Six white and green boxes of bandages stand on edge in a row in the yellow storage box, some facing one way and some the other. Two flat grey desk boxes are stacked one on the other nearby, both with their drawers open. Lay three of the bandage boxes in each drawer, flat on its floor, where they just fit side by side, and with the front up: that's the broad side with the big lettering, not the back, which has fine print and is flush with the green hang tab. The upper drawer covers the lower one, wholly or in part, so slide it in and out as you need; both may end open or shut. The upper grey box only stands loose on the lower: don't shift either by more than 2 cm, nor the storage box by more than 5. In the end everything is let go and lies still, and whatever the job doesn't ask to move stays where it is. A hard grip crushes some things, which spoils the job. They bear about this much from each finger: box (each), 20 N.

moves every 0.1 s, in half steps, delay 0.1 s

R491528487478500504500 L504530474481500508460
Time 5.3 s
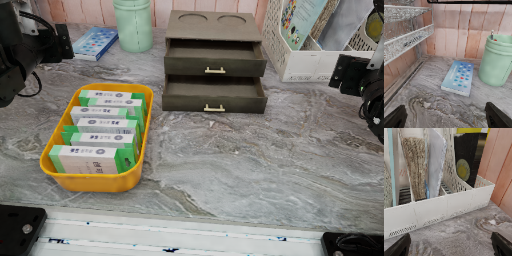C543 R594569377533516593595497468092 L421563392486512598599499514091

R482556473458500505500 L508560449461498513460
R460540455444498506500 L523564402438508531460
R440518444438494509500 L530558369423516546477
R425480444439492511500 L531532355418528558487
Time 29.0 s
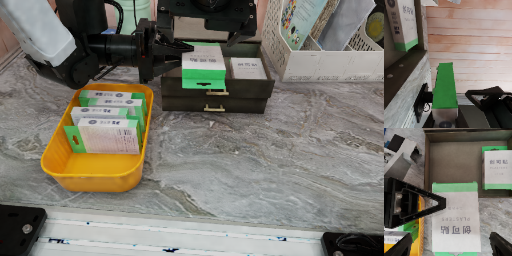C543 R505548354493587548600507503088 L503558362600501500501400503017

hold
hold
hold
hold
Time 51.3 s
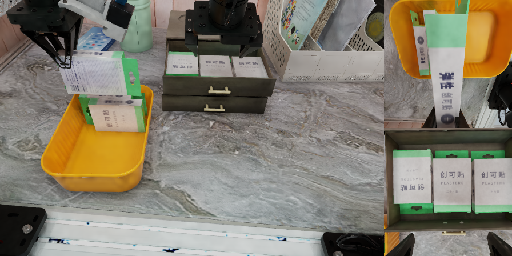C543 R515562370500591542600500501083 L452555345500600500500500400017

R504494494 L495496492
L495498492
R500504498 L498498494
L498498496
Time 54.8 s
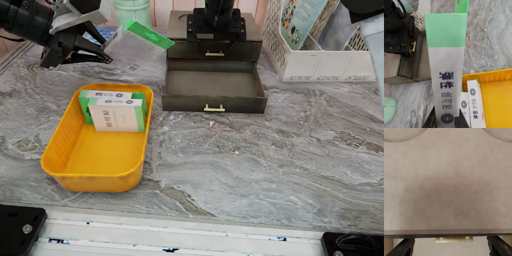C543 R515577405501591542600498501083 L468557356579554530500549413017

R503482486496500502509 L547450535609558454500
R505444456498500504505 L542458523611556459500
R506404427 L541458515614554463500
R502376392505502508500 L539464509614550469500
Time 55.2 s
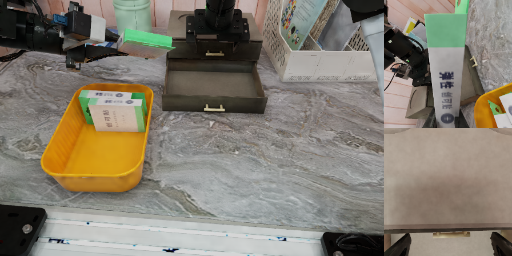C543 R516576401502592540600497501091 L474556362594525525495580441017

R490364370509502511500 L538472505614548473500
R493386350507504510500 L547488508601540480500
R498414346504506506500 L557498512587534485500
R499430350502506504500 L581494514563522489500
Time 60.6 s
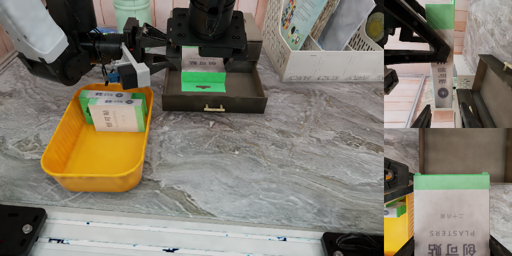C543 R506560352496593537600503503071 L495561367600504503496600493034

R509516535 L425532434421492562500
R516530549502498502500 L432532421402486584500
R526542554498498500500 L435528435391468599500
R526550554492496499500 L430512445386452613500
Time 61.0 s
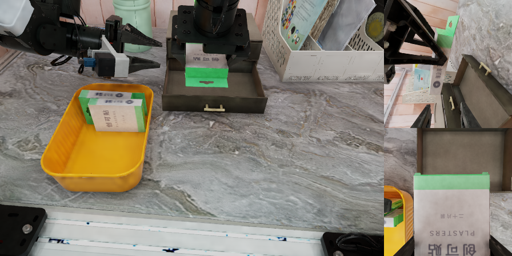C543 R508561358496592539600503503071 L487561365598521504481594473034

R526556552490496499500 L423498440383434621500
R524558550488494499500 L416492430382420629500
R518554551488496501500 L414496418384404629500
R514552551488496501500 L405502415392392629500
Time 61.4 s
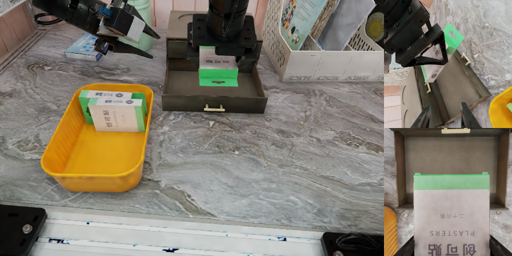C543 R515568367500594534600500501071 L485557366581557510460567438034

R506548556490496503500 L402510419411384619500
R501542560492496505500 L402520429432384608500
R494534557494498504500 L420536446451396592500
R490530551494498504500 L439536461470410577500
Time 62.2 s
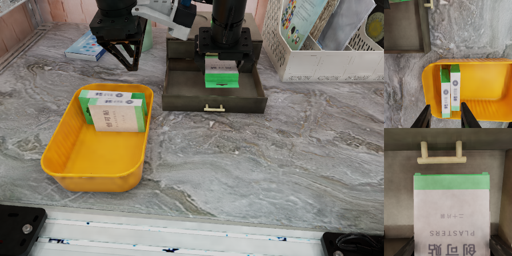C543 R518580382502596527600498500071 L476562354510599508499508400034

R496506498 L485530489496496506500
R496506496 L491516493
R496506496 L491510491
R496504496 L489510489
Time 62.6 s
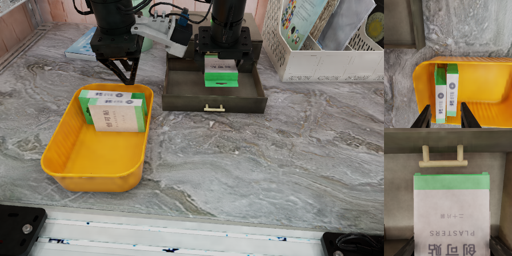C543 R518580383502596527600498500071 L474566353507599507502507400034

R496504498 L489510487494500504500
R498504498 L489508489496500504500
L491504491
L493502492
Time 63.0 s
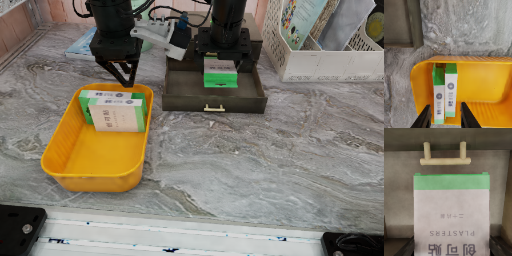C543 R517580382501597526600499500071 L474568353506600507502506400034

L498498496
L500496498
L498496498
L498496500
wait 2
L500496502
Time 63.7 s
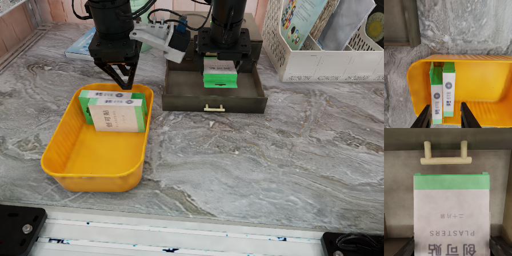C543 R517580382500597525600499501071 L473568352505600506502506400034

L500496502
L500496502
L500496502
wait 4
R513502511504500498500
R526506522506498498500
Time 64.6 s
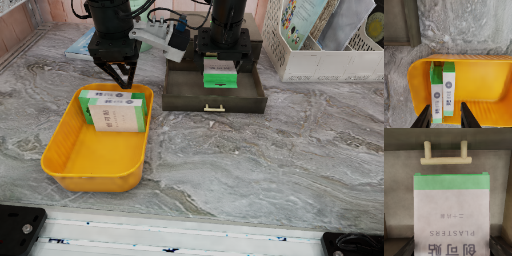C543 R517580382500597525600499501071 L473568352505600506502506400034

R553508534512500479500
R573512539519500462500
R574522528528500442500
R574528526535500427500
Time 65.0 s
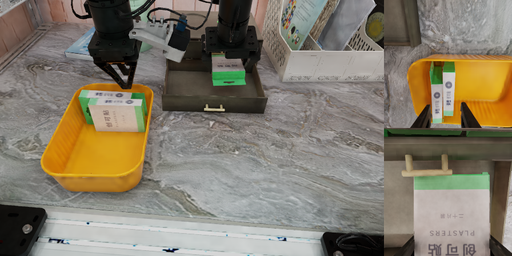C543 R524581386508595530600491501071 L473568352505600506502506400034

R556540518533500431500
R530546504526496442500
R514540497515496463500
R510532497509498481500
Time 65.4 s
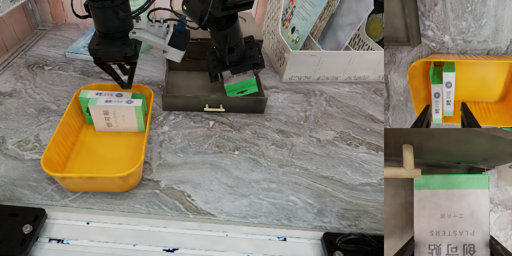C543 R531588388534585540593462500071 L473568352505600506502506400034

R510518499505500490500
R510512499503500492500
R510506497501500492517
R512504495501500492517
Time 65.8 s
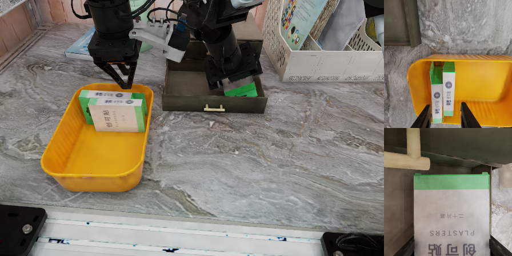C543 R531590388537583542591459500071 L473568352505600506502506400034

R510500495502500494511
R508496497502500494500
R520496498
R534496499
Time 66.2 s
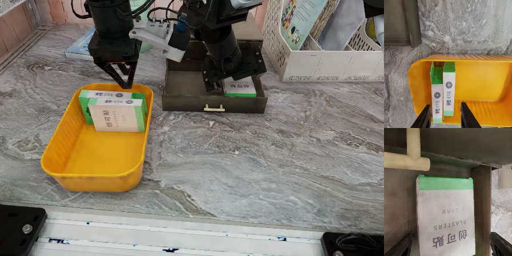C543 R531590388537583542591458501088 L473568352506600506502506400034

R542496497
R546492494
R541492491
R531492488500502494500
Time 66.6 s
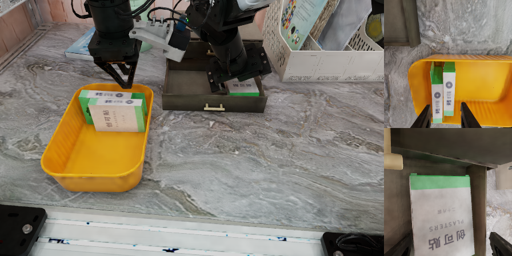C543 R534591388537582543591458501088 L473568352506600506502506400034

R511492485500502494500
R503494484498502494500
R497482484497502492500
R493470486498502494500
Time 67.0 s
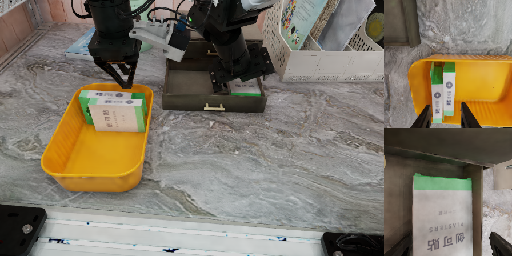C543 R535591388538582543591458501088 L473568352506600506502506400034

R493464485500502494500
R498464480500504496500
R494450468498504506500 L502500500
R485426461499502518500 L502500502
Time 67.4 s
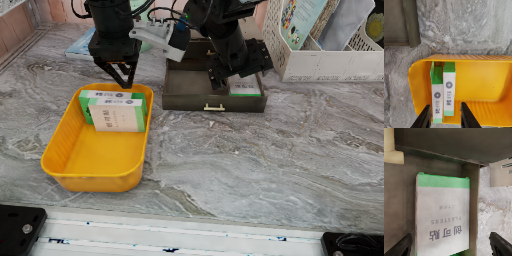C543 R534588386539583540590456503088 L473568352506600506502506400034

R463398457502500554500 L508506505502500498500
R446378452507500586500 L515514509
R448388450506500600500 L521536506502502498500
R454408453502500604500 L525556506
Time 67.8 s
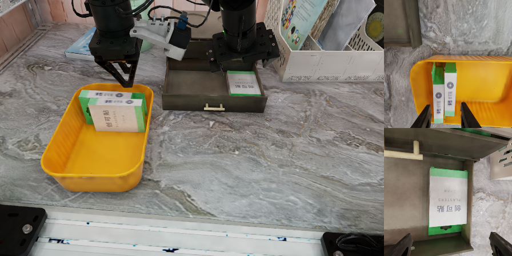C543 R530574380518589541598479503088 L474567353507600507502507400034

R475448466498502584500 L516564499496502502500
R490476471497504566500 L501566492492500507500
R489488481499502544500 L497546492494498504500
R483488489502500528500 L497534492
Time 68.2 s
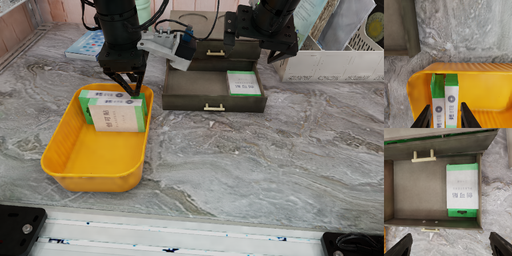C543 R531567375486590541599515500088 L476573353507599507501507400034

R478482498506500520500 L500526494
R482482499505500514500 L500524494
R488484497505502512500 L497524492494498504500
R490484497505502510500 L497524492494498504500
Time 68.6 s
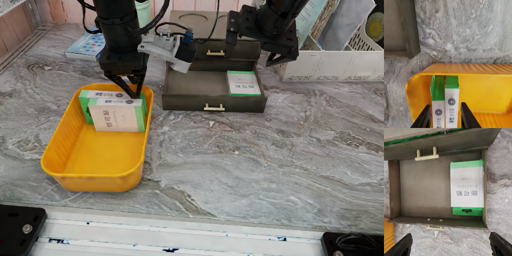C543 R530567375480589540598522500088 L476574353507599508501508400034

R494486496505502508500 L495522492494500504500
R494490498 L498516494
R496496498 L500508496
hold
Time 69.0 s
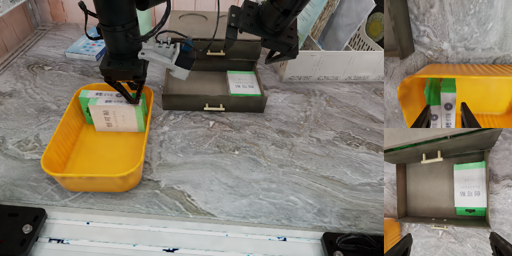C543 R529565375477588543597526499088 L476576352505600506501506400034

hold
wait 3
L506508498498500502500
L512516497496500504500
L510524497492500507500
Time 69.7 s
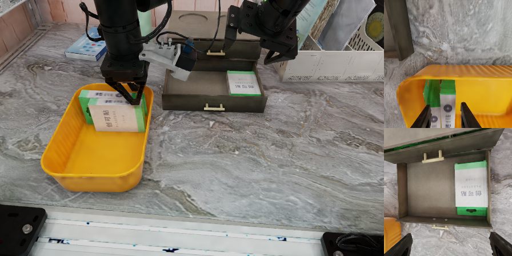C543 R528565375477587542597526499088 L476577352505600505501505400034

L506526502492500507500
L504522506494498506495
L507518508494498504495
L509506507498500502494
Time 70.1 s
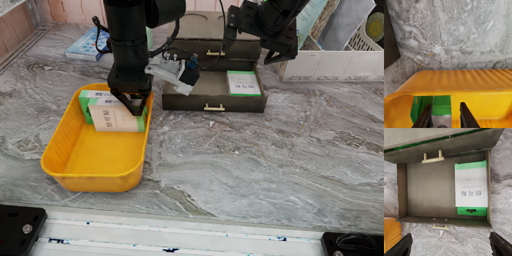C543 R528565375477587542597526499088 L476583350499600499500499400031

L509496509502500498494
L509488509504500498494
L509488509504500498494
L509488507504500498494
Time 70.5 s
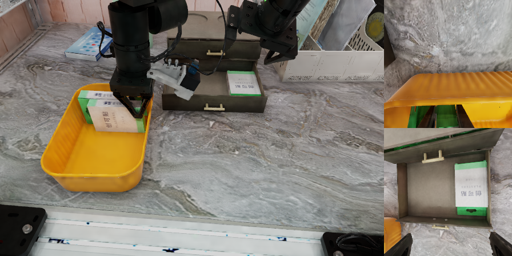C543 R528565375477587542597526499088 L476585350498600498501498400024

R502502498 L507488508504500498494
R504498496498500498500 L507488508502500498494
R504494494 L504490506502500498495
R503482490498500498500 L498490500
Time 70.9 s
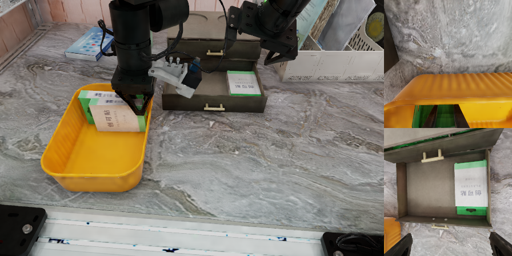C543 R529565374477588542597526499088 L477584351499600499500499400017

R503468488498500498500 L492494495496500502500
R501454488 L487478487494500504500
R497442490 L483460481492500507507
R495440490504502500500 L483420481492500507500
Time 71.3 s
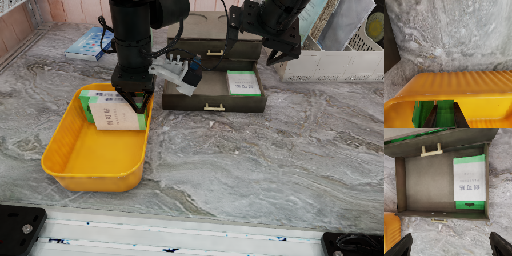C543 R529563372478589540597525499088 L477582351498600498500498400017

R493444486504504498500 L482388479492500507500
R493450485504504496500 L489374483498498502500
R493454483504506494500 L491378483500498498500
R490456481503506492500 L499406486497492490500
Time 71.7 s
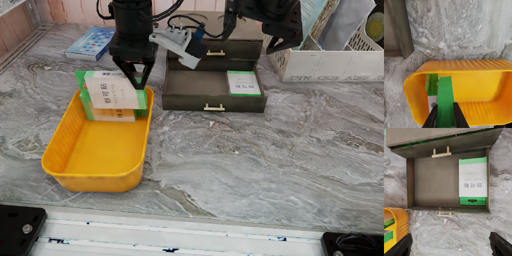C543 R527557370478589541597524501088 L478570352498600498501498400017

R490456481505506492500 L510430493496484480500
R489458481505504492500 L520448504492462452500
R488462479505504490500 L527452512489442429500
R488462479505506490500 L524454522479424409500
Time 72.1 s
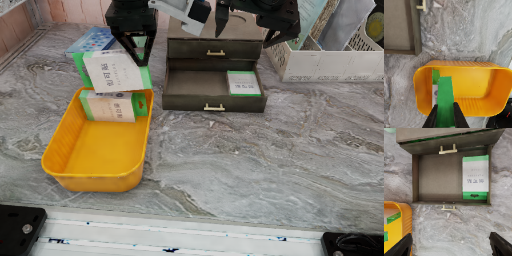C543 R523552365481589542598520502088 L480557353510599498511497401017

R486462479505506490500 L528456526470418398500
R488466479505506490500 L534462527458422393500
R489470481505506490500 L536462531451426389500
R487474481505506490500 L537458535443436388500
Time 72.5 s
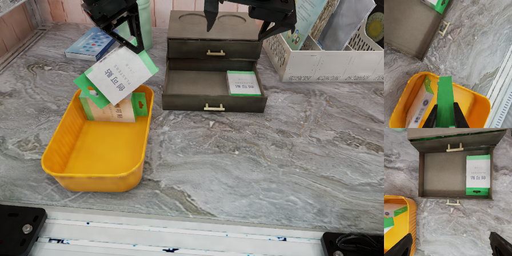C543 R519547360484589544599516504088 L479554356551586499547470417017

R485476481505506490500 L533450538439442386500
R479482484505506490500 L531436544437454384500
R475490486505506488500 L528424546437464382500
R471504492503506488500 L524420530439478388500
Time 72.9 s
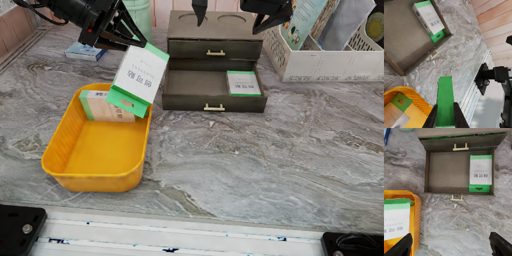C543 R514542355486587546599513506088 L480555362586552502547424456017

R469512494503506488500 L519422513442490394500
R470520500503506490500 L545454509447494410500
R470524502503504492500 L569490509446494420500
R474524506504504494500 L594524499451498442500
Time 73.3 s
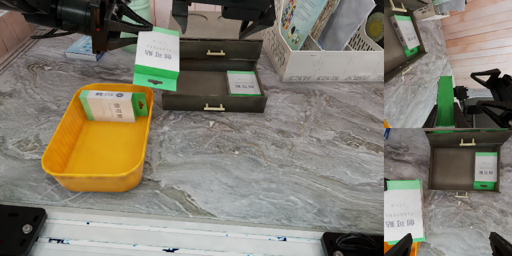C543 R509544352489588546599509507088 L484551368598520506521404480017

R477524510504506496500 L619544489457500457500
R485522511504506498500 L618534473467504464500
R491522511502504496500 L600516470480504471500
R497518510502504496500 L557488482494500478500
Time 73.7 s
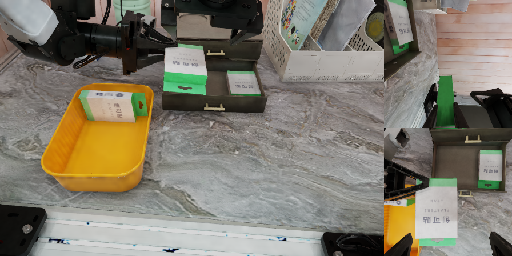C543 R506547352489588547599508507088 L498561367600509500509400503017

R499516510502504494500 L516458501511494481500
R499516510502504494500 L495456512515490487500
R499516508502504494500 L493470509513492491500
R499516508502504494500 L492478505512496493500
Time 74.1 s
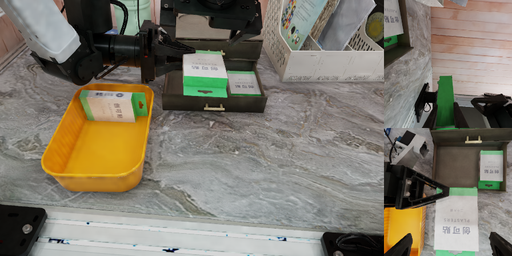C543 R505547352489587547599509507088 L504561365600504499504400507017

R499514508 L492480503512496493500
R500508506 L492482501512498495500
R502502504 L494488498508498495500
L496492498506498498500
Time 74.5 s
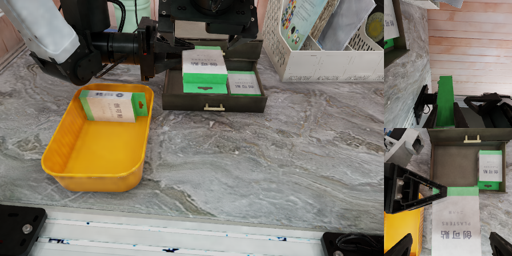C543 R505549353492587548600506506088 L503559366600502501502400504017

L498494498
L500496500
hold
hold
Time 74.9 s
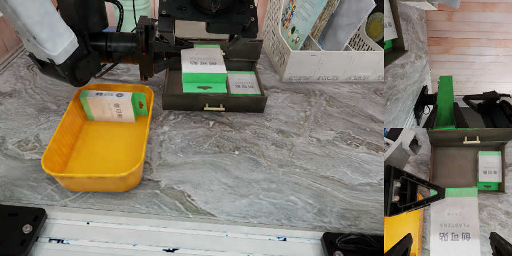C543 R505549353492587548600506505088 L503558365600500501500400502017

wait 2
R505504490498500500500
R508510479496498500500
R506516479492498499500
R501514482492496501500
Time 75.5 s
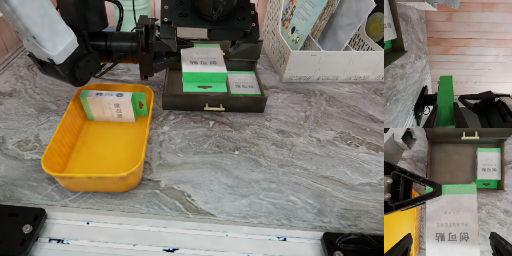C543 R506551352494588547600504505088 L503558365600500502500400502017

R495514490490494503500
R494528494486494501500
R494532496486494499500
R494536496486494497500
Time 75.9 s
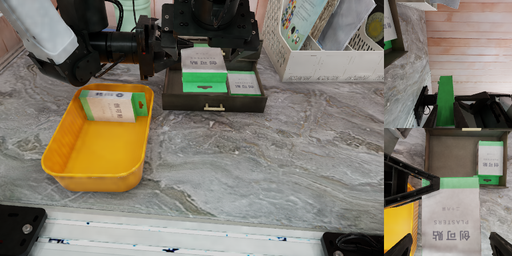C543 R506554351494590544600503506088 L503558365600500502500400501017

R498532496488494497495
R498524496490494497495
R498512496494496498494
R498508496494496500494
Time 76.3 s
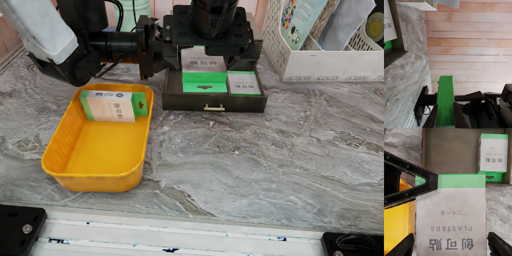C543 R506558351496591540600502506083 L503558365600500502500400501017

R496506496496496500494
R496506496496496500494
R498506496496496500494
R498506496496496500494
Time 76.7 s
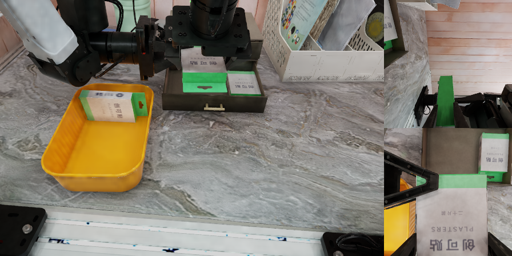C543 R506558351496591540600502506076 L503558365600500502500400502017

R500506498496496498494
R498504496
R498502496
R498502496
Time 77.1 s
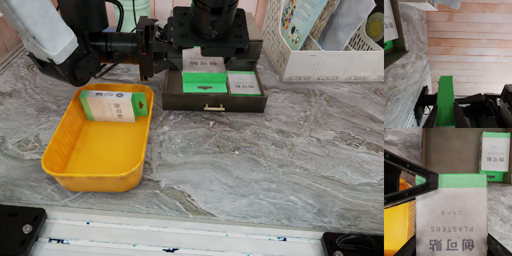C543 R506559351495592539600502507071 L503558366600501502501400502017

R498502498498498500507
hold
L498496498502502500518
L498496498502502500518
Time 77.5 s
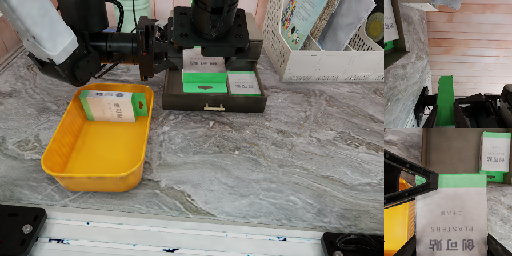C543 R506559351495592539600502507071 L503558366600501502501400503020

L496496496502502500511
R502494500 L494498494
R502492500 L481498493502504500500
R502492500 L469498490502506500500
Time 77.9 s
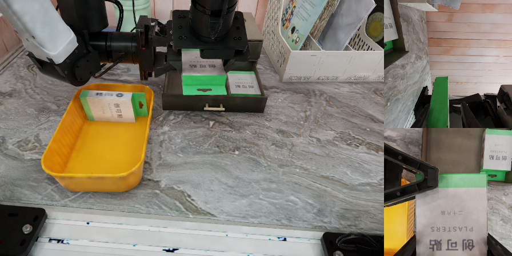C543 R506560351495593537600502508071 L502558366600501502501400502034

R502492502 L447514488498508504500
R504494502 L431528487497508508500
R503498510 L414546475506506524500
R500500520504500502500 L407560459515506539500
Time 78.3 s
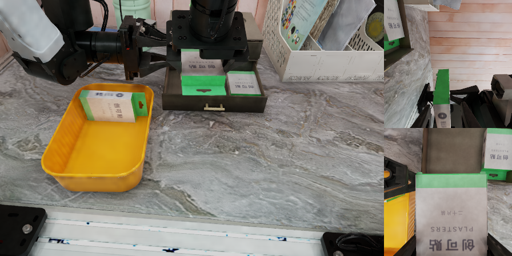C543 R506560351495593537600502508071 L496559366600502502502400502034

R499512540 L413548440543520565500
R498524556 L418542428563532587500
R499540568500500502500 L417532442580542606500
R499550570496500500500 L406512453604552622500
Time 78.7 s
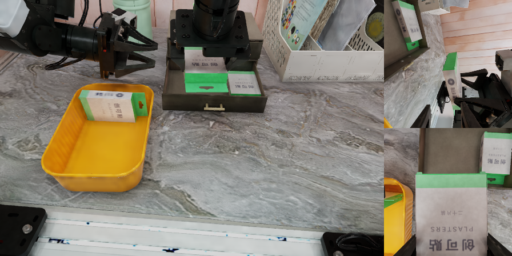C543 R508561355496593537600502507071 L485561364598518504519403484034

R497550568492500501500 L392498450615570638500
R495542571494502502500 L379492443620586651500
R490532575496502504500 L370494432611604660500
R490530575496502506500 L366500422595618667500
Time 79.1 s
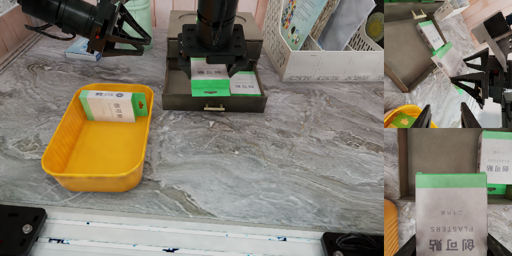C543 R510571365500595531600498504071 L479557368586550511548431446034

R490534575496502504500 L367506416573628665500
R492538573494502502500 L372510422550626657500
R489534567496502502500 L385526437526608632500
R490530559496502502500 L400542455511586612500
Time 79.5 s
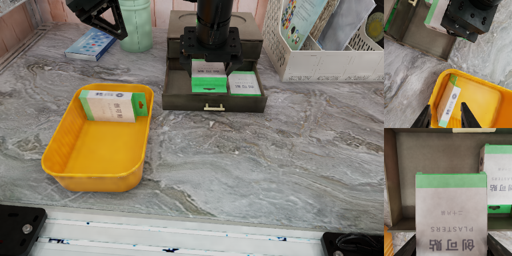C543 R511576374501596527600498501071 L470551364547587515538496407034

R493518543 L425580470498556578500
R492512531 L450596480494534549500
R493506519 L462594477486516527500
R493502513502500502500 L472578474483506517500
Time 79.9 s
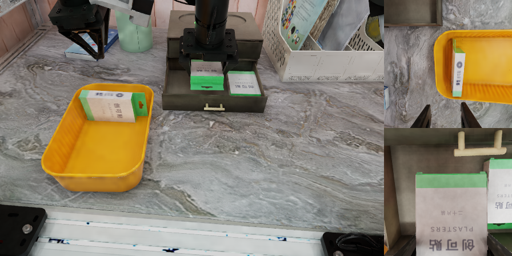C543 R510581381502597525600498500071 L461558360512598514502514401034

R495502510 L485544483487502511500
R495502510 L491528485489500509500
R495502510 L491522485488500507500
R495502510 L489522483486500507500
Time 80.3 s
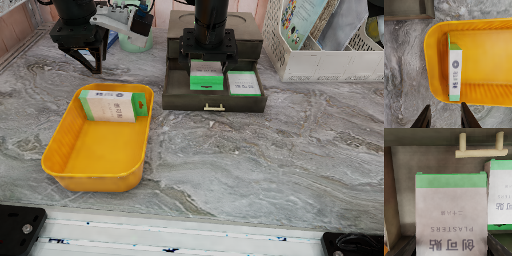C543 R510581382501597525600499500071 L459565359509599512498512401034

R495502508 L489522481485498507500
R496502506 L488522479485500509500
R498500506 L490520479485500507500
R498498506 L491516483488498507500
